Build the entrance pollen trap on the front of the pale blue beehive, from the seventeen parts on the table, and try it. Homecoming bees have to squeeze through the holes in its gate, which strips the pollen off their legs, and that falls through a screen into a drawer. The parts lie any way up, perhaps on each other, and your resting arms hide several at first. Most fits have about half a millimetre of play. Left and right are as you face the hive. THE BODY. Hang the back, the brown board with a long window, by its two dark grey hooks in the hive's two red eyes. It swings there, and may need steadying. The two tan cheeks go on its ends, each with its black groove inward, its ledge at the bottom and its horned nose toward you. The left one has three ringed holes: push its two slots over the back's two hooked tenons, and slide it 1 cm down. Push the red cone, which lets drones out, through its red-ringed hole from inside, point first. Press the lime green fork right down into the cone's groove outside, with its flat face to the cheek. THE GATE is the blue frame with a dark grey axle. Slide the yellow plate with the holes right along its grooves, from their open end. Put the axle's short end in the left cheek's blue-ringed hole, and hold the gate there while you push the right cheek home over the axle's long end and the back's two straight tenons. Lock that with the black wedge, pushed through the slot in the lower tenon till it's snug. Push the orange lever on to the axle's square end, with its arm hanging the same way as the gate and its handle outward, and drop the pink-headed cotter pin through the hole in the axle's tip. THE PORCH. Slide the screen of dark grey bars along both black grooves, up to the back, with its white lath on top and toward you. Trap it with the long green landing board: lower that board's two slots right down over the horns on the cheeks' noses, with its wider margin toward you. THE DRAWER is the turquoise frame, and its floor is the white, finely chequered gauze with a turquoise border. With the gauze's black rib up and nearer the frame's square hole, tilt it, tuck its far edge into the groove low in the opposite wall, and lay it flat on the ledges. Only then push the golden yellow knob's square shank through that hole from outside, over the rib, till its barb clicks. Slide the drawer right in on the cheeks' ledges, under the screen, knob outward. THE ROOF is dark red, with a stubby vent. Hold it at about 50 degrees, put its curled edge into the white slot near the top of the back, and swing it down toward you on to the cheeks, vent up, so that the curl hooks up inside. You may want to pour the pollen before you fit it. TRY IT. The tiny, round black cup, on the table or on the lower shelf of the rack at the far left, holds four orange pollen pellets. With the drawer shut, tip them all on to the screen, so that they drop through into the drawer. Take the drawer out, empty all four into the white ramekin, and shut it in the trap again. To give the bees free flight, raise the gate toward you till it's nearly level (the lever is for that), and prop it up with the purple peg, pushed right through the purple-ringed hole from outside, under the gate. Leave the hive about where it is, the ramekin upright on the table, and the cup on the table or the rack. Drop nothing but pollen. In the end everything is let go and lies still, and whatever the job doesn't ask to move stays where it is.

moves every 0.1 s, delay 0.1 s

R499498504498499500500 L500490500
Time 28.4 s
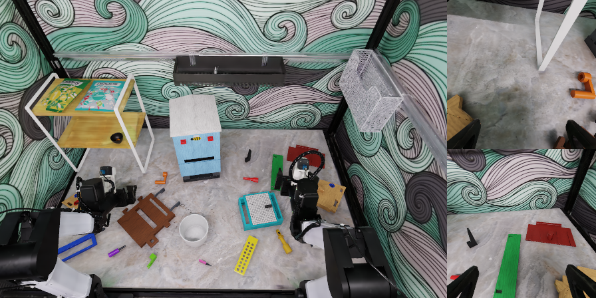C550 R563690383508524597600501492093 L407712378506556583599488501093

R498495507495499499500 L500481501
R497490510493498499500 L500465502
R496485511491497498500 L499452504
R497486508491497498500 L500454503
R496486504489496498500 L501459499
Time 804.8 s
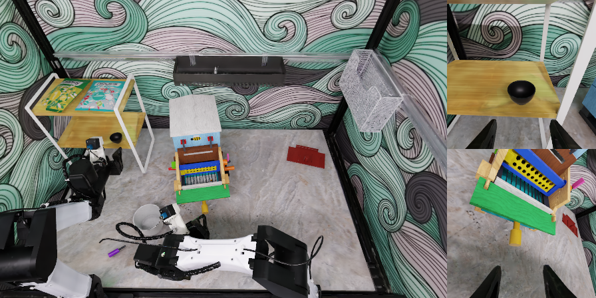C550 R482690336517546587579441516045 L402676396499512599600500501058

R504516503509499489500
R505517503508499488500
R505513502507499489500
R504506501506499491500
R505503502506499492500
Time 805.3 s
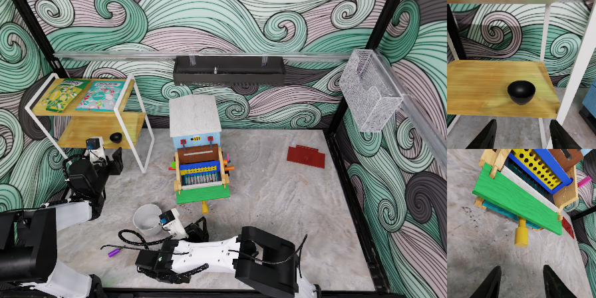C550 R482697337520540589575435513045 L402676396499512599600500501058

R506502504505499493500
R507504506505499493500
R507504506504499492500
R507502506504499492500
R508501508504499492500
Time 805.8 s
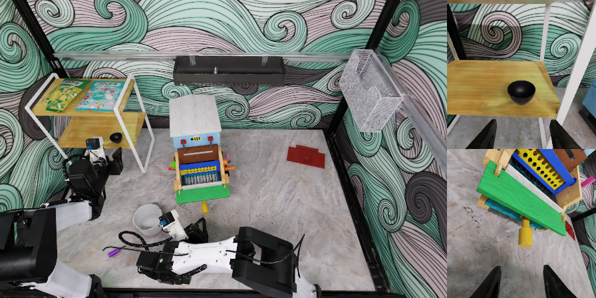C550 R481698338518539590576436513045 L402676396499512599600500501058

R509501507504500492500
R509499505504500492500
R507497503504500493500
R507497502504500493500
R507497502504500493500
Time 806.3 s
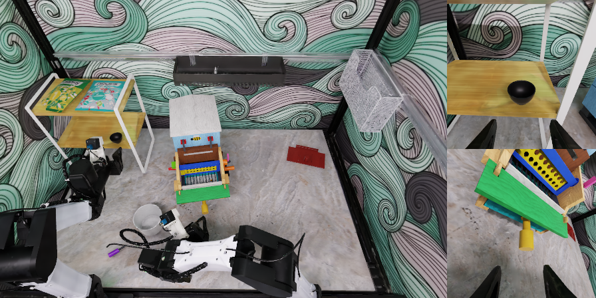C550 R481699339518539590575435513045 L402676396499512599600500501058

R507497502504500492500
R507498501503500493500
R506500501502500494500
R504500500501500496500
R503501500
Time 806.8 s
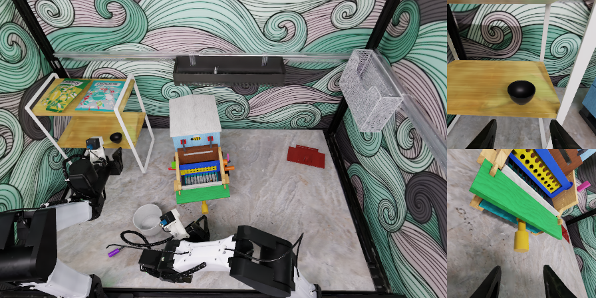C550 R483698339520534592572431510045 L402676396499512599600500501058

R502501500
hold
hold
hold
R501503504
R503505509
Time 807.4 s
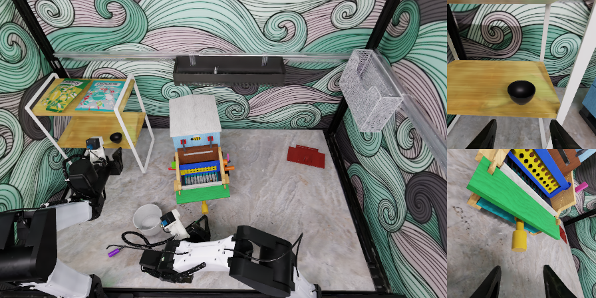C550 R484699340521534592570429510045 L402676396499512599600500501058

R503507514
R501505516
R497501515500499504500
R494497511500498505500
R492495509500498506500
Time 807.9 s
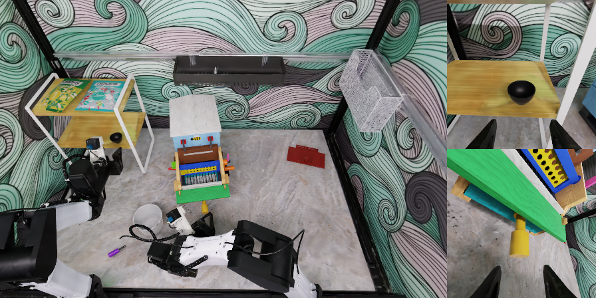C550 R487703345524534591567426510045 L402676396499512599600500501058

R493493508500498506500
R493492508501499507500
R494492507501499507500
R494491507501499507500
R494491507500499507500
